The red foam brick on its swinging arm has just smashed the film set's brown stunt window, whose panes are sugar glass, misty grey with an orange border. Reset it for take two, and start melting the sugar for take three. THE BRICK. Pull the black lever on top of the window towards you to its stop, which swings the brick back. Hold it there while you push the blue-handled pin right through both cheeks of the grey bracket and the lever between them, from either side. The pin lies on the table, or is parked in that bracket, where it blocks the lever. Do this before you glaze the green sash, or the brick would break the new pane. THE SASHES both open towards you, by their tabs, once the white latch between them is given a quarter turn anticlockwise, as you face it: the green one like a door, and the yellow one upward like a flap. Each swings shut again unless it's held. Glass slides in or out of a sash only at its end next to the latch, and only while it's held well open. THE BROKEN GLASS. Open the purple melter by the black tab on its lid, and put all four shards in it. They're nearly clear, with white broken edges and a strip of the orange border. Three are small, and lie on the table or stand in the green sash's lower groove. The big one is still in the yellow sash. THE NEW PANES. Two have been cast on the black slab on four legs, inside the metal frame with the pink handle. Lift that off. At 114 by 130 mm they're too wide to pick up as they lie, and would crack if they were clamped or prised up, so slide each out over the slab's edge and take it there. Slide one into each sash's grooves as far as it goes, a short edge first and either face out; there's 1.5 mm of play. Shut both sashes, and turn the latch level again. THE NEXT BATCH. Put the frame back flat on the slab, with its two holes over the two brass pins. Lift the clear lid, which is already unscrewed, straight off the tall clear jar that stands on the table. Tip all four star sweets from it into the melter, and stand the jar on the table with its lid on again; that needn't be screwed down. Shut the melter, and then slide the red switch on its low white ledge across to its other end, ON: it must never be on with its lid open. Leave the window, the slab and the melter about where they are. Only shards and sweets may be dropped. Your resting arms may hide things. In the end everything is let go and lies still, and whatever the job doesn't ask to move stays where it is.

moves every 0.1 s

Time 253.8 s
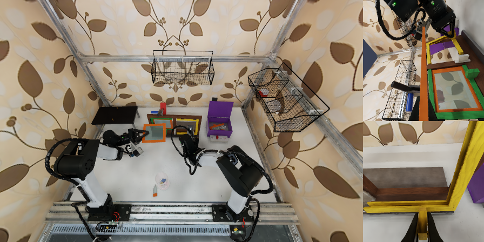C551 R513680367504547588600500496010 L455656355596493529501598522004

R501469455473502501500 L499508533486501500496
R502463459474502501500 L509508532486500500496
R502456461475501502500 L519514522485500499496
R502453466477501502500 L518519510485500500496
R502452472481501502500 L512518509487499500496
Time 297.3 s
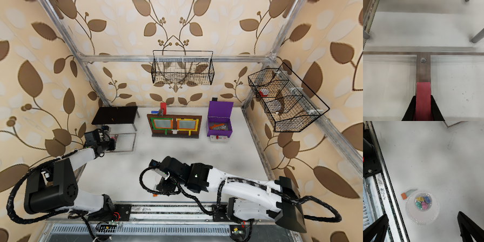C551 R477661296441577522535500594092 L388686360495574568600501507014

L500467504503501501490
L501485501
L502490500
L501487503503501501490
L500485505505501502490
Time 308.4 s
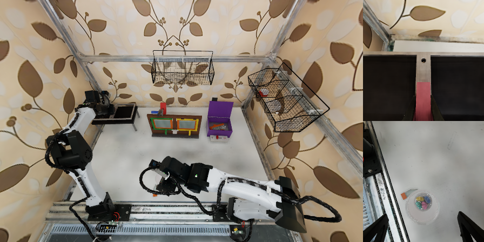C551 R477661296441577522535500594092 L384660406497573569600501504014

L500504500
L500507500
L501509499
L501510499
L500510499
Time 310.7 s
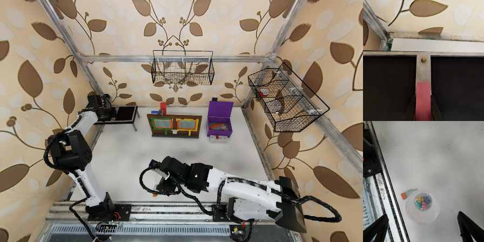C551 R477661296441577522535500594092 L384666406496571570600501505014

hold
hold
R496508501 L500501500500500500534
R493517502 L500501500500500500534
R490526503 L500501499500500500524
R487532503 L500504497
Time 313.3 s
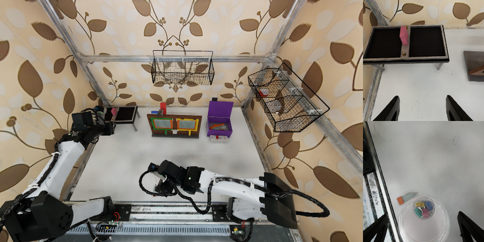C551 R474672297441577522535500594092 L401647362498565576600502501059

L514528452489499498500
L510526458489499499500
L508524464489499499500
L507526468489499499500
L507528468488499499500
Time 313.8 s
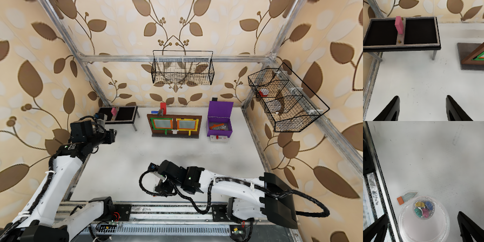C551 R474672297441577522535500594092 L405646350499565576600502500059

L505527470488499499500
L504525474489499499500
L503527478489499499500
L503528479489499499500
L502527480489499499500
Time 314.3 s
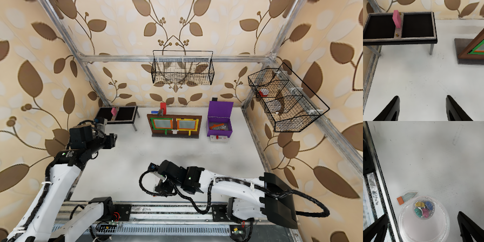C551 R474672297441577522535500594092 L408647345499565576600501500059

L502525480489499500500
L502525480489499500500
L501525483489499500500
L500526486489499500500
L499526488489499500500
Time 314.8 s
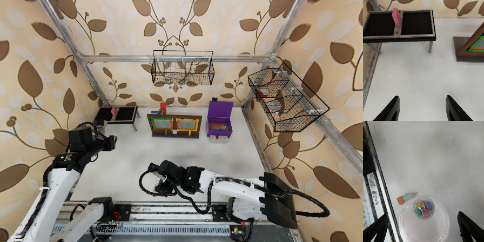C551 R474672297441577522535500594092 L408646342499565576600502500059

L499526489489499500500
L499525490490499500500
L499525490490499500500
L499525490490499500500
L499524490490499499500
L499524490490499499500
L500524490490499499500
L500524490490500500500
L500524490490500500500
L500524490490500500500
L500524490490500500500
L500524490490500500500
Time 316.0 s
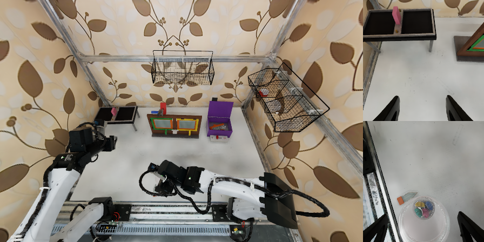C551 R474672297441577522535500594092 L408647342499566575600501500059

L500524490490500500500
L499521491491500500500
L499514494494500500500
L499508498496500500500
L499505499
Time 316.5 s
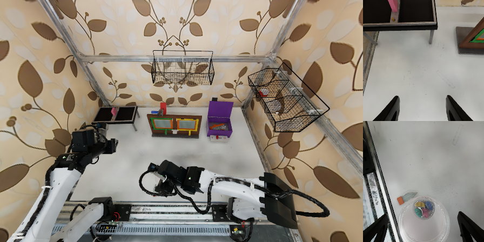C551 R474672297441577522535500594092 L408652339499571570600501500059

L499504500
L499503500
L499503500
L499503500
L499502500
L499503500
R500500500500500500495 L499502500
R500500500500500500495 L499502501
R500500500500500500494 L499502501
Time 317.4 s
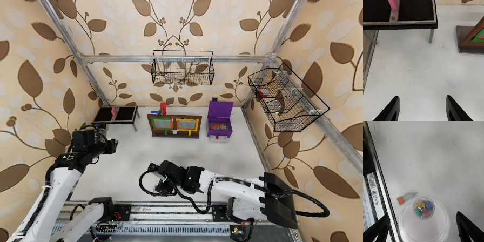C551 R474672297441577522535500594087 L408652339499571570600501500059

R500500500500500500494 L499502501
R500500500500500500494 L499502501
R500500500500500500494 L499502501
R500500500500500500494
R500500500500500500494
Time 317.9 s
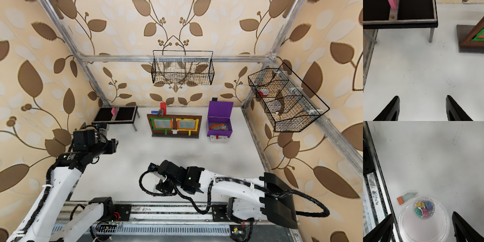C551 R474672297441577522535500594076 L408653339499572569600501500059

R500500500500500500494
R500500500500500500494
R500500500500500500494
R500500500500500500494
R500500500500500500494
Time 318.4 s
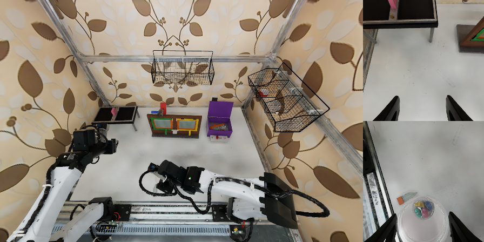C551 R474672297441577522535500594067 L408653339499572569600501500059

R499500500500500500494
R500500500500500500495
R500500500500500500495
R499494501500500500507
R498488501
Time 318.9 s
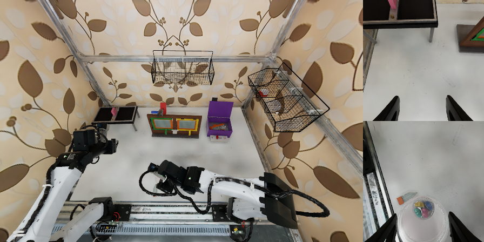C551 R474672297441577522535500594067 L408653339499572569600501500059

R497482501
R497475501
R498465501
R501459500
R514465502500501500500
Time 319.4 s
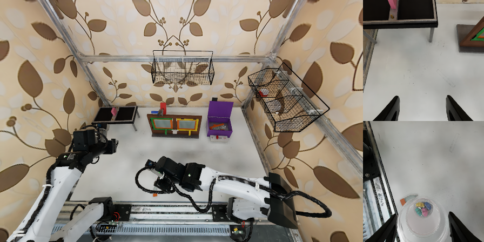C551 R472663298440577522535500594067 L408653339499572569600501500059

R527474503499502499500
R539492506499504499500
R544505509499504499500
R546517510499504498500
R532514505498502498500
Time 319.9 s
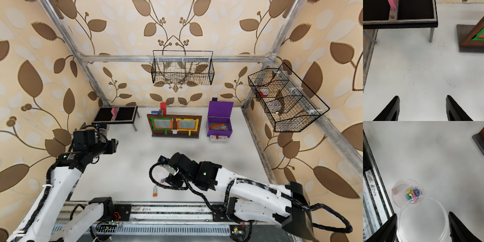C551 R486663301443578527542499591067 L408653339499572569600501500059

R526513506499502500500
R525515508499502501500
R531521511500504501500
R521512509500502502500
R512513509501503504500
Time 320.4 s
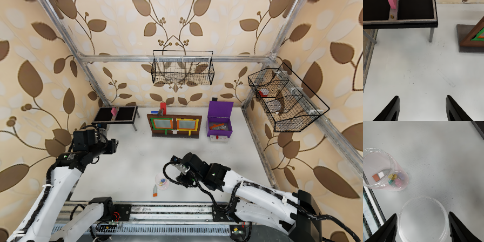C551 R498672304448580529548499588067 L408653339499572569600501500059

R507518512501504505500
R509528515501507504500
R498529514501507504500
R486523513502506505500
R479519513503506505500
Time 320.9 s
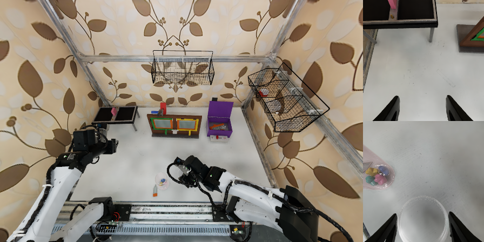C551 R501686308451581532554499584067 L408653339499572569600501500059

R481511512503506506500
R486507510503505506500
R491506508502504505500
R494507506502502504500
R496507504501502503500
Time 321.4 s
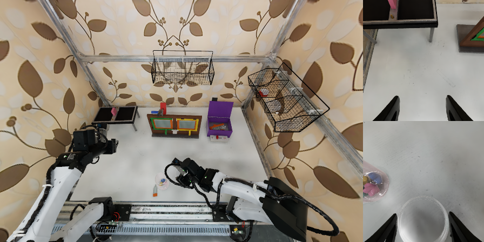C551 R498691309450579535556499583067 L408653339499572569600501500059

R496506503501501503500
R496506503
R497506503
R497507503
R497503503
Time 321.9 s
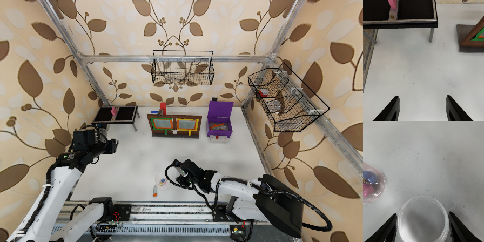C551 R497695310449578536557499582067 L408653339499572569600501500059

R497501503
R498498502
R499499502
hold
hold
R500502501
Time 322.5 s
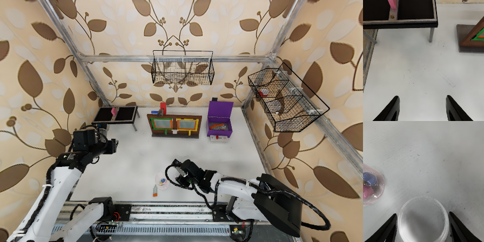C551 R497695310448578536557499582067 L408653339499572569600501500059

R500505501
R500508501
R499509501
R499507502
R498506502
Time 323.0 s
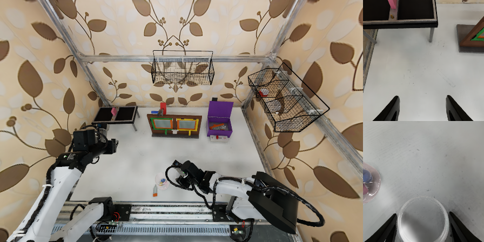C551 R497698310449578536557499582067 L408653339499572569600501500059

R498506502
R498507502
R499508502
R500500500500500500500
R500500500
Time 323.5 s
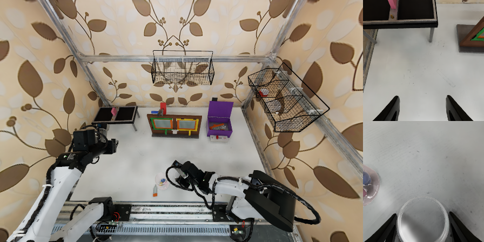C551 R497699310447577537557499582067 L408653339499572569600501500059

hold
hold
R500500500500500500524
R500500500500500500524
R500500500500500500514
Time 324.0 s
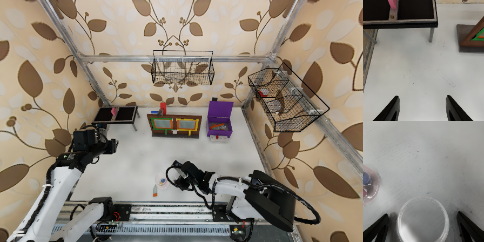C551 R497699310447577537557499582090 L408653339499572569600501500059

hold
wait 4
R504483497
R508466495
R508458487503502503500
R505459481505504506500
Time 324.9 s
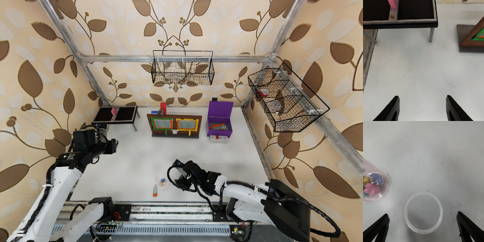C551 R497689308444573539556499583090 L408653339499572569600501500059

R504479470508507509500
R505495467509512511500
R500502470511515514500
R488491481514519519500
R478478491516521524500
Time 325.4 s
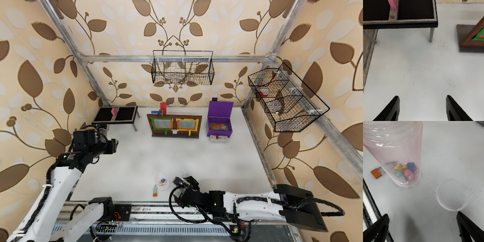C551 R495689290439562549558493581090 L408653339499572569600501500059

R477474497515521525500
R480473502513520524500
R488475507509517520500
R490477506507514518500
R489478503506511516500
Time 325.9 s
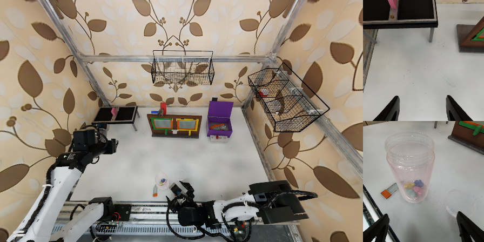C551 R489686288437543565570493571090 L408653339499572569600501500059

R489482499506509513500
R489483499505508512500
R488482499504508512500
R488482499504507512500
R489484498504507511500
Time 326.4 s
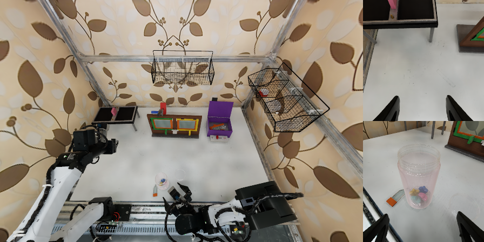C551 R486684286438534571574494567090 L408653339499572569600501500059

R491486499503506510500
R493487500502505508500
R495488502501504507500
R496489502501504506500
R496491501500503505500
